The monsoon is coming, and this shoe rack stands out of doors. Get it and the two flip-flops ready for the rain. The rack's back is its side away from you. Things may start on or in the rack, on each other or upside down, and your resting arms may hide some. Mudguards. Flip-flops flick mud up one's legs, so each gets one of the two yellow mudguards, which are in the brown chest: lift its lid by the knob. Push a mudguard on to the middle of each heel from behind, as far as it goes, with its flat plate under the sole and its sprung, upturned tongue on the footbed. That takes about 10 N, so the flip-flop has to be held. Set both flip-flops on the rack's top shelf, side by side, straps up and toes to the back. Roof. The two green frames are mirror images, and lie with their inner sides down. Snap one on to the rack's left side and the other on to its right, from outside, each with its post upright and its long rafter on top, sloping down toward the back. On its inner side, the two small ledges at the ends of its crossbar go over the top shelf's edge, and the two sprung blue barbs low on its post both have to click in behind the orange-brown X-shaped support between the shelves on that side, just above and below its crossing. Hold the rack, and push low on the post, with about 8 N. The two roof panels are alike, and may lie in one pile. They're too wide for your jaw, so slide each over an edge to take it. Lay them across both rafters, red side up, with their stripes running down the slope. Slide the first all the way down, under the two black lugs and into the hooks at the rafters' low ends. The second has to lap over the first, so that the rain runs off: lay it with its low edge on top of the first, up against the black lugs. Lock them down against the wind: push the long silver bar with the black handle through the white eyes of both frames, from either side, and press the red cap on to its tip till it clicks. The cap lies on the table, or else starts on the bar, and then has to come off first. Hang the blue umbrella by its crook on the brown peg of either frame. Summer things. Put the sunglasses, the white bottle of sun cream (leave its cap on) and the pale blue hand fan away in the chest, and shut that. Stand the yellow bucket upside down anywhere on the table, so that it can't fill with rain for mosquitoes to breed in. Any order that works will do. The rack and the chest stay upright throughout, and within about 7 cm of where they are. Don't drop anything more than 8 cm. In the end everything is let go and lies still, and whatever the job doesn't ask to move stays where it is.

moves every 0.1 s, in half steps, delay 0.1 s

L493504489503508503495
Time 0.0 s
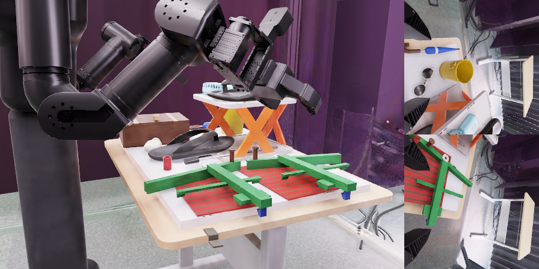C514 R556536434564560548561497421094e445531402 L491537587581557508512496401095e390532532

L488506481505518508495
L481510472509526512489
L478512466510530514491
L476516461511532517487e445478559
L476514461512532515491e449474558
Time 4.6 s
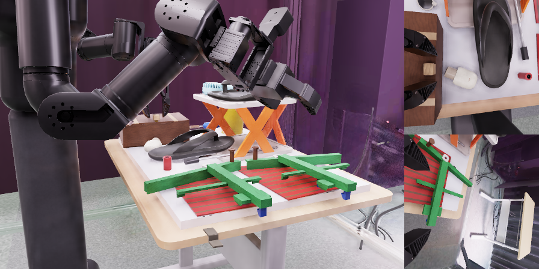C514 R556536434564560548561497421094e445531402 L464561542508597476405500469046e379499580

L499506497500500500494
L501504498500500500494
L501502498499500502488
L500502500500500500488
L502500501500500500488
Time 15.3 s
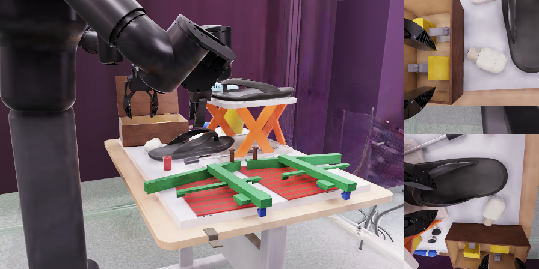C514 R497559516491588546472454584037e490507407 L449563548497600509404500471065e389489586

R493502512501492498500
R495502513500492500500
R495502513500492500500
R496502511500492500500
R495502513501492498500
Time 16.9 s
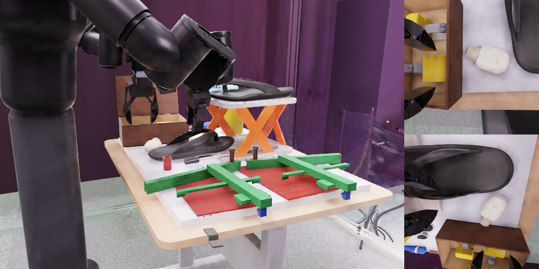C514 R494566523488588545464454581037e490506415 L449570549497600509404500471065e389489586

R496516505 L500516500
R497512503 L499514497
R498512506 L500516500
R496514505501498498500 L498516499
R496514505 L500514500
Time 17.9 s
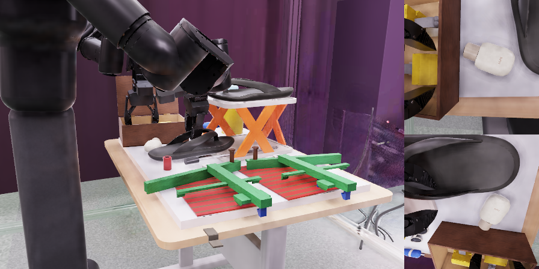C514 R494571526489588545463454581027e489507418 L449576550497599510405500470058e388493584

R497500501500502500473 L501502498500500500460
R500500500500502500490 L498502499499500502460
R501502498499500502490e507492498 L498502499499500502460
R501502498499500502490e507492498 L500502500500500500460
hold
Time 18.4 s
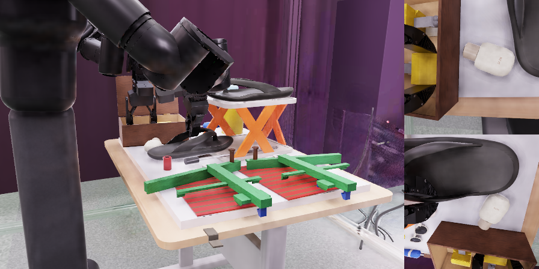C514 R493571526488588545463454581010e490507418 L449576550497599510405500470054e388493584

hold
hold
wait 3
R486482491500502500490 L498472499
R469462485500506500490 L498442499
R450458484502514501491 L505428498498506499490
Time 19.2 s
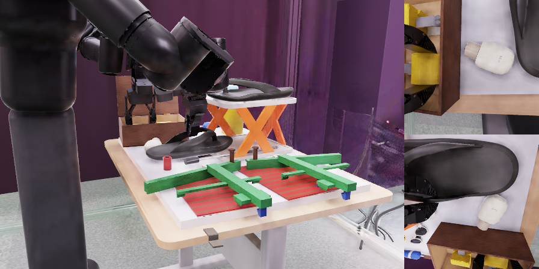C514 R491569523490589544465455582010e488509415 L448571550496599510405499470054e388491585

R438464484503520499491 L506430496498512499490
R440474482502518501491 L505440498501510498490
R438474484504520501491 L507456494499516497490
R441474481504524499491 L502468488497524501490
R436478483504520501491 L503472492498522499490
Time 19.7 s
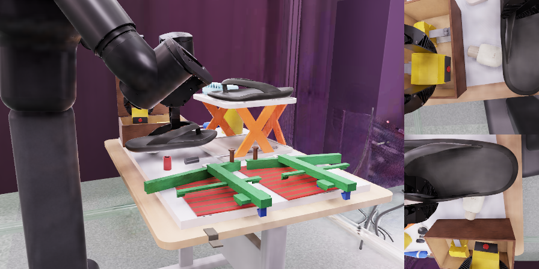C514 R477562518500589546483455588010e479516405 L449558548497600508401498484054e386484588

R461478477503524503491 L502476490498526499490
R481474470502532505491 L502478488498534499490
R512468462502534505491 L505480487496536499490
R533460461504534506491 L504482489496534499490
R534470476503522503491 L504488495500520500490
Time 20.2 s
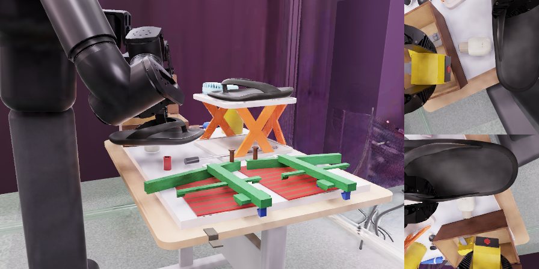C514 R476556509509589545509454588010e470521397 L448554544499600506401498513054e383479590

R533472480503520503491 L503490492500520500490
R548466468504528506491 L502488488497528501490
R542468473503524503491 L502488494498522499490
R542470473503524503491 L506488496499520497490
R548464468505528504491 L501488492498526499490
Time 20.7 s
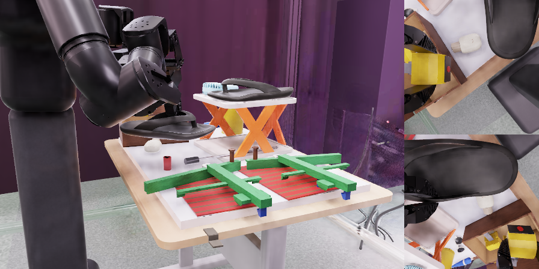C514 R485550502514589544529454584010e468521393 L448551541499600504406498533054e382476590

R547468470503524503491 L502490494500522500490
R546468472503524503491e514488490 L504490495500522500490
R552464468503528503491e517486489 L502488490497528501490
R544466472504524501491 L503488492498524499490
R541468475504522501491 L504488495501526498490
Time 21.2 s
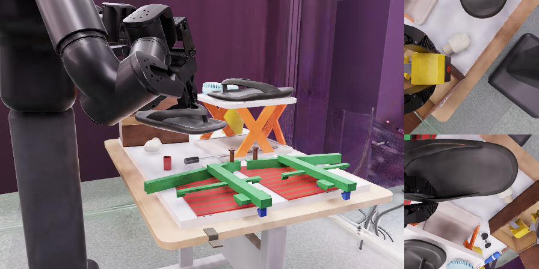C514 R496543493521588541549454574010e470519390 L448549538499600502416498554054e382475591

R544468472503524503491 L502488490500534500490
R531476486504516501491e520486497 L500488487497536501490
R511488498e523484496 L500486487498536499490
R501494503 L502486488499536497490
R501494503 L500488487498536499490
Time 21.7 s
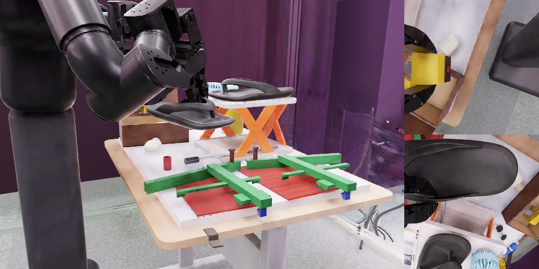C514 R502539490524588540558454567010e473517388 L447546534499600500439499579054e385474591

R501494503 L500488489500536500490
R501496503e518488498 L500488489501538498490
R501496503e520484497 L500488487501538498490
R504494501 L500488487500536500490
R501494503 L498490487498536499490
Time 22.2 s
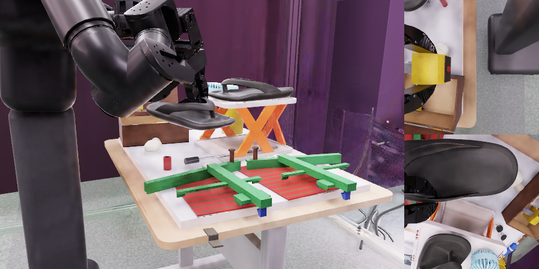C514 R502540490524588540558454567010e475515387 L446544530499600499469500595054e390475591

R501494503 L498490489501536498490e528494500
R501494503e518486498 L496490488501538498490e532492501
R501494503e520484497 L496490488501538498490
R504494501 L496492488501536498490
R501496503 L496492488501536498490
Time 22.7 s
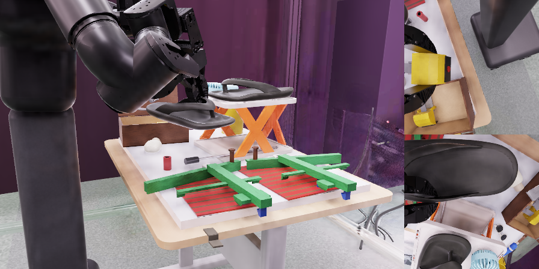C514 R502539490524588540558454567010e477513387 L444542527500600499503501600054e398475590

R501496503 L496492488501538498490
R501494503 L496492488501538498490
R503494503e519484501 L497492486501536498490
R503494503e522482499 L496492488501534498490e536486496
R503494503 L498494493500522500490e526480499
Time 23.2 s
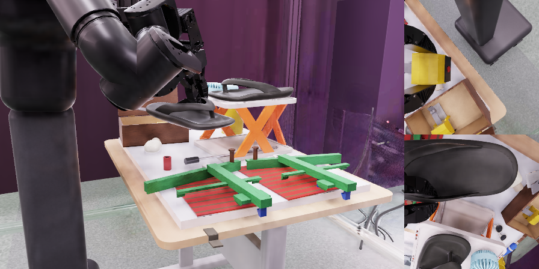C514 R502539489524588540558454567010e479512386 L442540523500600498536502593054e406476589

R499496502 L501494496501518498490
R501494503 L500496494501524498490
R501494503 L499496491501526498490
R501496503e517486500 L498494493501524498490
R501496503e519484501 L496494492501524498490e525482496
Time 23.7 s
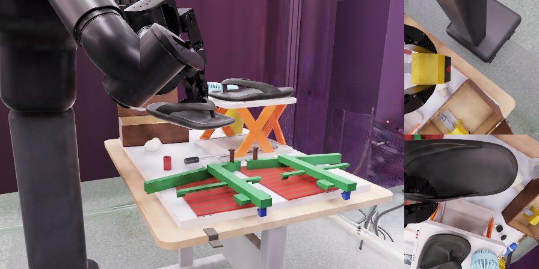C514 R502540490524588540558454567010e480510386 L441539521501600498554501584054e412474588

R503494503 L499496496501514498490e518482498
R501494504 L504498501
R501494503
R501494503
R501494503
R501494503
R501494503
R501496503
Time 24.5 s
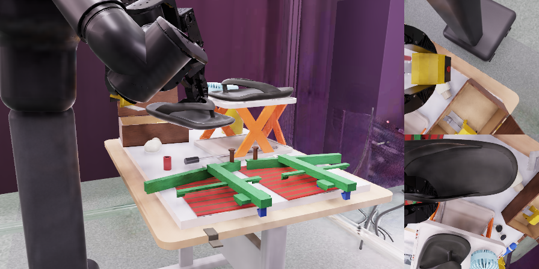C514 R502539490524588540558454567010e482508386 L441538520501600498559501581054e415472587

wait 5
L513504498504500495490
L529506498510502491490
L535506487509502493490
L539506480505500493490
L538504478e543482482
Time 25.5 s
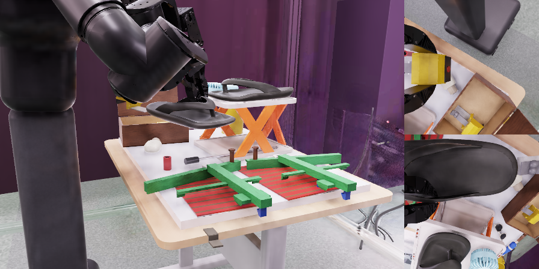C514 R502539490524588540558453567009e482508386 L448540518507600503560493580054e421472584

L532500478e543476482
L532498482
L528502481
L524500481
L523500483
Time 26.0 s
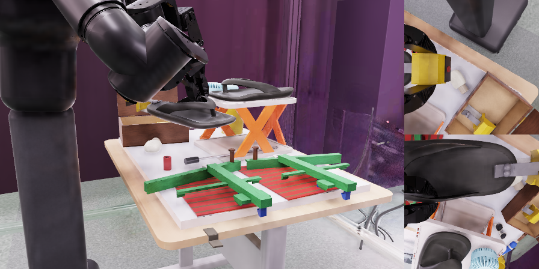C514 R502539490525588540558453567009e482508386 L455540513508600504560492580054e430470580

L515498488e519486490
L517498489e518482492
L521498490
L521498490
L513498494
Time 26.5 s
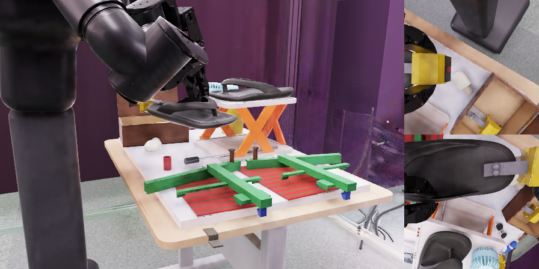C514 R502538490525588540558453567009e482508386 L458541510507600504560493579054e434468578

L513498494
L514498492
L516498491
L516496491
L514496492
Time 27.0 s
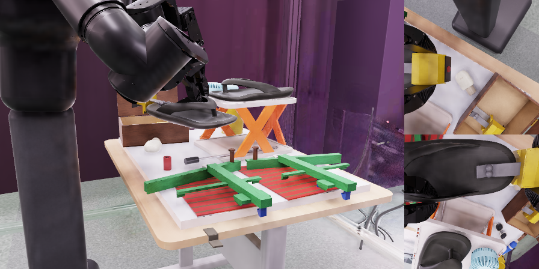C514 R502539490525588540558453567009e482508386 L460541508507600504560493579054e436468576

L508496495
L508496496
L507496498
L507496498
L507496498
L507496498
L507496498
L507496498
L507496498
L507496498
L507496498
L507496498
L507496498
R500500500500498500525 L507496498
R500500500500498500525 L507496498
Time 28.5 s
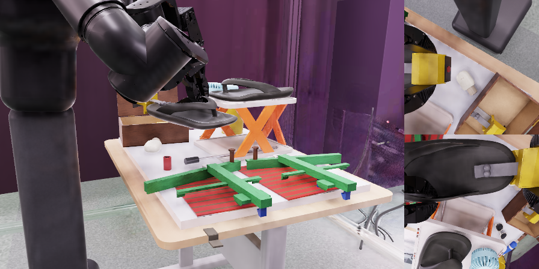C514 R502539490524588540557453567012e482508386 L461541508507600504560493579054e437468576

R503498499500500500521 L507496498
R509496499500502500509
R509496499
R511496500
R509496499
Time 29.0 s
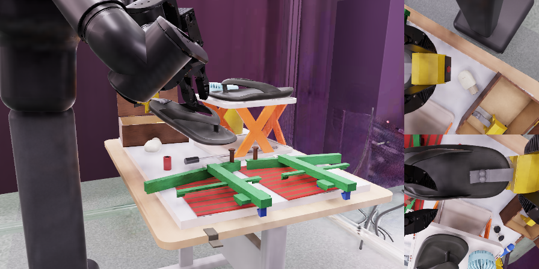C514 R501539490523589540557454568033e483508386 L462540508508600504560492580054e437468576

R509496499
R502472488
R496448477
R511432487502494490500
R522430497502486484500
R539446514499480478500e539448491
R549462529500474477500e539448493
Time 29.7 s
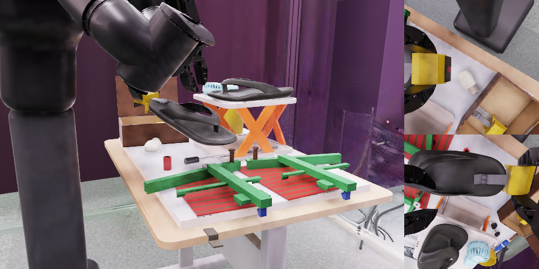C514 R501527489525587542546451574033e487502384 L462540508508600504560492580054e437468576

R555470531499472474500
R557472531498474476500
R557472536500474477500
R559472537501474475500
R558476540501476475500
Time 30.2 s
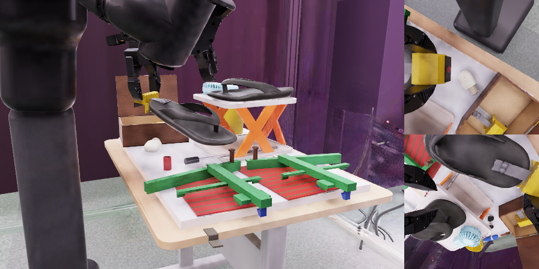C514 R512521499529582550512446583033e494493386 L462540508508600504560492580054e437468576

R556480544500476477500
R551486553500474477500
R551490557500476477500
R538494537499486485500
R533498538501490485500
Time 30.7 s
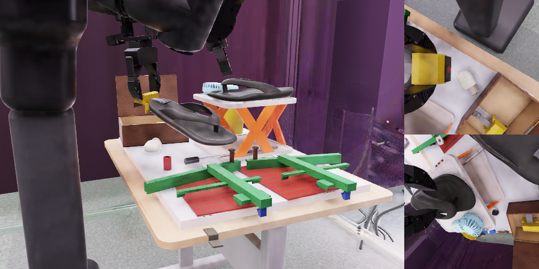C514 R522519511531577556483446583033e499488393 L462540508508600504560492580054e437468576

R533502548502488484500
R528504546500490487500
R527500536502492490500
R520496520501496492500
R520496516500498494500
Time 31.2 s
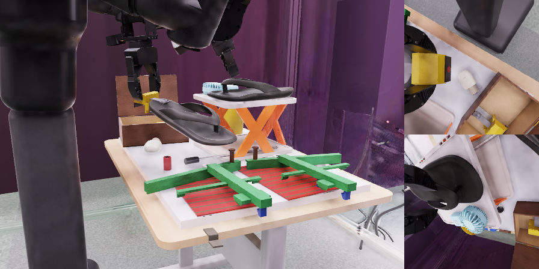C514 R526521521533573560470448580033e502487400 L462540508508600504560492580054e437468576

R517498519502496494500
R519498518503496492500
R516498514500498494500
R515496512499498496500
R515496512502498494500
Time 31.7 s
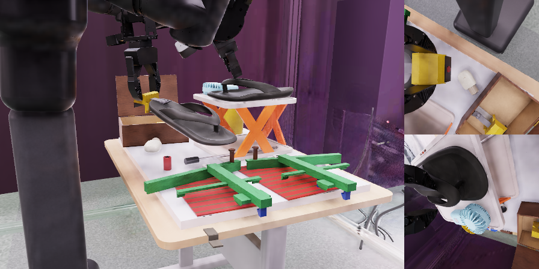C514 R528522526533572561464449578033e502487403 L462540508508600504560492580054e437468576

R516496510
R511498510501500496500
R512498509499498496500
R511498504
R511496500
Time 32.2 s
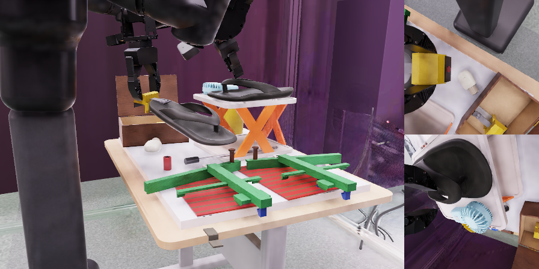C514 R529522528533571563461450577033e503486405 L462540508508600504560492580054e437468576

R509496499
R509496499
R509496499
R509496499
R507496498
R504496499
R503498499
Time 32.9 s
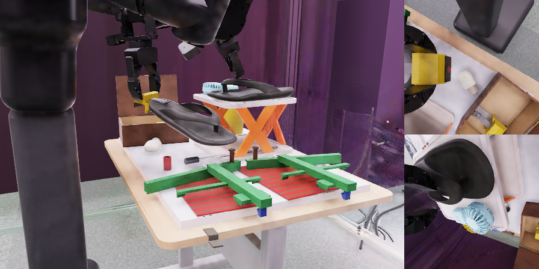C514 R530521528534571562462450578033e503486406 L462540508508600504560492580054e437468576

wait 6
R507510511
R511520521
R510528525
R508530520
R506530513
R501526504
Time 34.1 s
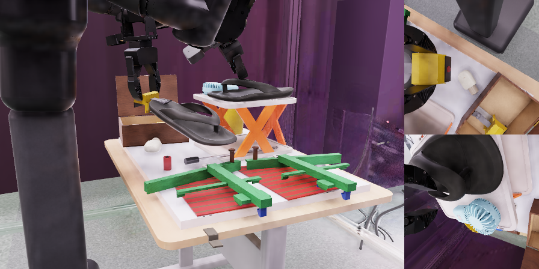C514 R533524534535569564461448577033e503487410 L462540508508600504560492580054e437468576

R499526502
R499528502
R499530502
R497532501
R497532501
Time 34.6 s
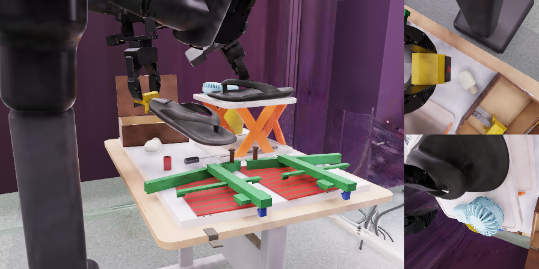C514 R535525536535568564461448576033e503487412 L462540508508600504560492580054e437468576

R497534501
R497530497
R495526492495498502466
R495524492495498502466
R496518494497498501477
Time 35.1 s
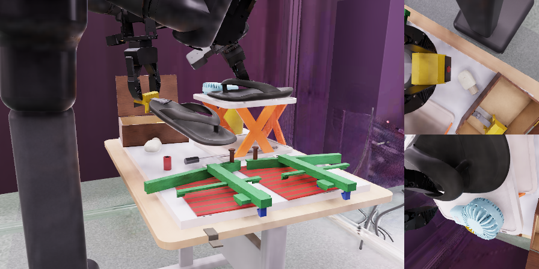C514 R535528536534569563461449577010e503487413 L462540508508600504560492580054e437468576

R494512498497498501491
R494512498497500501491
R494512498497500501491
R494512498
R495512496
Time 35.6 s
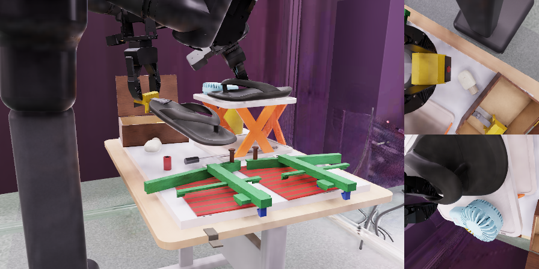C514 R535528536534569564461449577009e503487413 L462540508508600504560492580054e437468576

R495512496
R494512498
R494512498
R494512498
R495512496
R495512496
R494512498
R494512498
R495512496
R495512496
R494512498
R496482494
R495452492
R503444469500494500492
R510448450503488499493
R514460439501490498494
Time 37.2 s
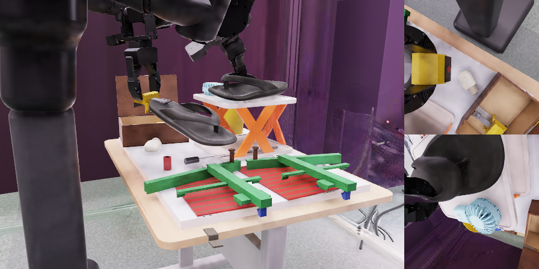C514 R534521530530571563458450576006e504483407 L462540508508600504560492580054e437468576

R509466441503490499494
R508472437503488499495
R510476431501488498495
R508478456501492498495
R508478456501492498495
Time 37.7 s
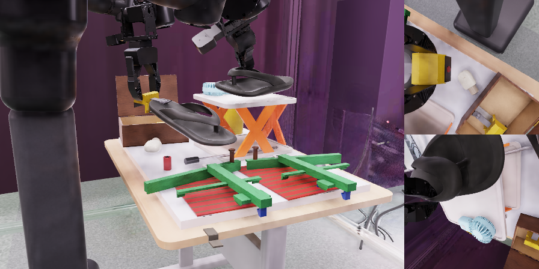C514 R536517514525571566451451572006e503478392 L462540508508600504560492580054e437468576

R504478444502488501495
R515474431503490499495
R510480455501494498495
R508480454501492498495
R504478448502488501495
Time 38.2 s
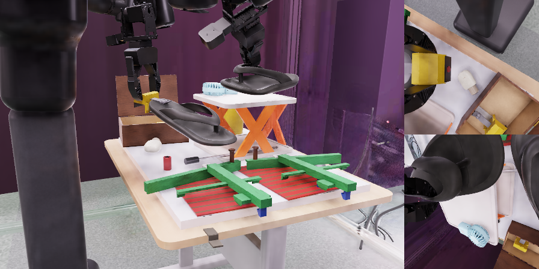C514 R536514500517571568444450566006e501473382 L462540508508600504560492580054e437468576

R516478444501492498495e488488468
R509480457501494498495e489494477
R507486475
R506488479502496501495
R503488480
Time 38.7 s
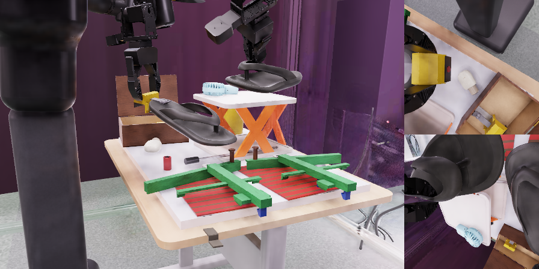C514 R537512490513571569440450563006e499471377 L462540508508600504560492580054e437468576

R510486478501498498495
R506486483
R505488487501498498495
R504488489
R504488489503498499495
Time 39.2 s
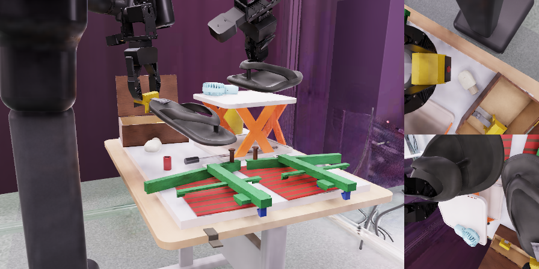C514 R538511485512572569439451562006e498469374 L462540508508600504560492580054e437468576

R506488489
R506490489501498498495
R504490495
R504490499
R504492501
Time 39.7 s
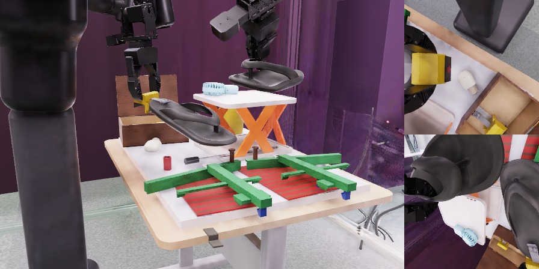C514 R538510483511572569438451561006e497469373 L462540508508600504560492580054e437468576

R502492501
R502492501
R502492501
R501492503
R501492503
R501494503
R501494503
R501494503
R501494503
R501494503
R499496502
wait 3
L507488498498496493490
L515474495495494483490
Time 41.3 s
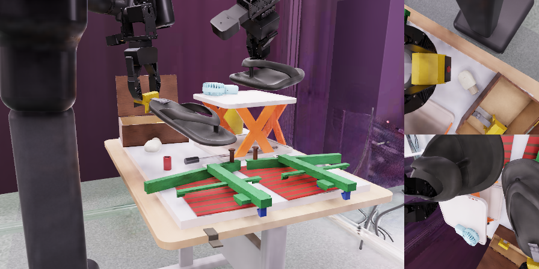C514 R539509483511571569438451561006e497468373 L462539508509600503558492581054e435468577

L520470509494484476490
L521474523494476476490
L527482514492470486490
L533486497489466496490
L539488491489464502490
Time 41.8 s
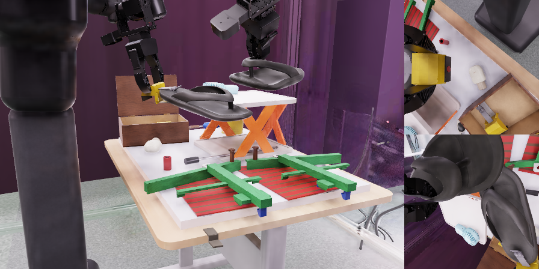C514 R539509483511571569438451561006e497468373 L469534509523597500537491592054e429468581

L542490490488464504490
L546490489488464504490
L546490489490464505490
L548490492492464505490
L550490493493464506490
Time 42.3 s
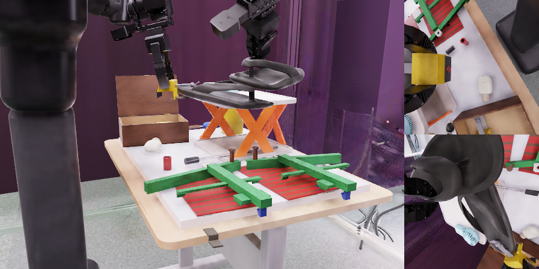C514 R539509483511571569438451561006e497468373 L480531506519598497505502600054e431468580

L554488498498462506490
L553486500500464506490
L533490502499478502490e519480490
L528492504499482502490e515476493
L528494506503482503490
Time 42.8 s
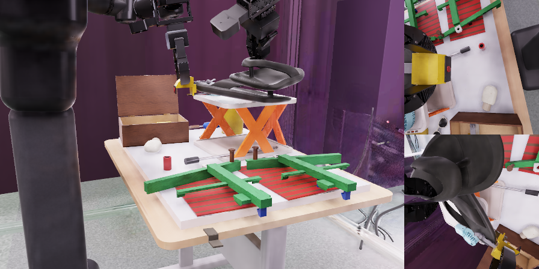C514 R539509483511571569438451561006e497468373 L491528506515599500478503598054e436467576

L530494505503482503490
L523494502501486503490
L514496503501492503490
L513496500501492503490e508476495
L515496501502492501490e508472495
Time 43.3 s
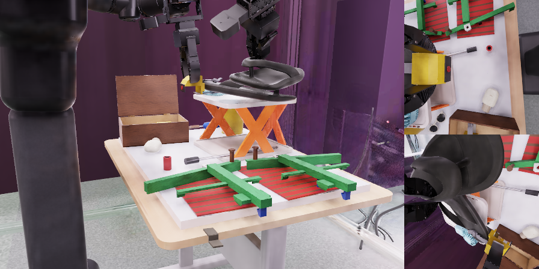C514 R539509483511571569438451561006e497468373 L496527506511599503467501594054e439465574

L515494505503492499490
L512496502500492500490
L513498500499492502490
L512496502501492503490
L508496501e506480496
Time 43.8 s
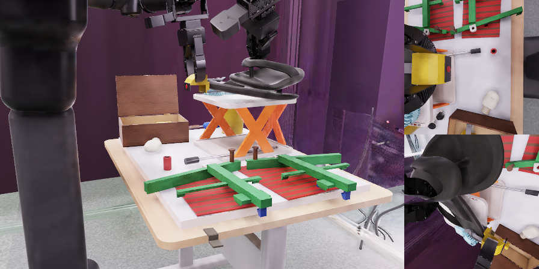C514 R539509483511571569438451561006e497468373 L499527507510599504460500592054e441462572

L504498499e503482499
hold
hold
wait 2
L505508491
L507516486
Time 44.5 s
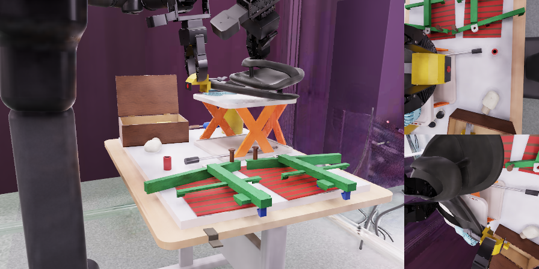C514 R539509483511571569438451561006e497468373 L500527506511599505459500591054e442460571

L506518483
L503512491
L501512496
L501516498e503494499
L499516497e503492499
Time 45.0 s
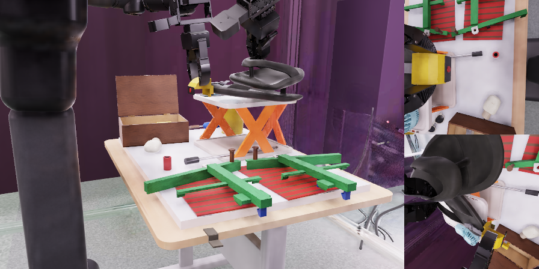C514 R539509483511571569438451561006e497468373 L501530504511599504460500591054e444461570

L498512499
L500512500
L500514500
L498512499
L498506499500500500514
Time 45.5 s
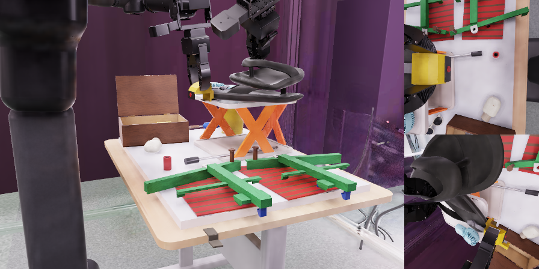C514 R539509483511571569438451561006e497468373 L501533504511599505459500591054e445461569

L498502499500500500513
L498502499500500500511
L498502499499500502505
hold
L496502499
